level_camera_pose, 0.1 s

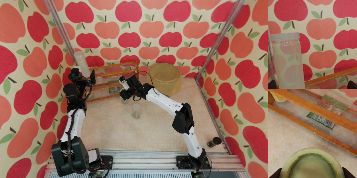R -65 675 551, -51 69 51, 71 -1 71, 78. L -293 474 550, 9 -24 97, 99 9 -7, 95. Camera 883, 0 76 65, 100 0 0
R484669388449569551571499571078 L427619388509476597599509493095

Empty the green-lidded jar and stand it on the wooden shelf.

R483650383441553560571500570063 L431622385519478596597515484096
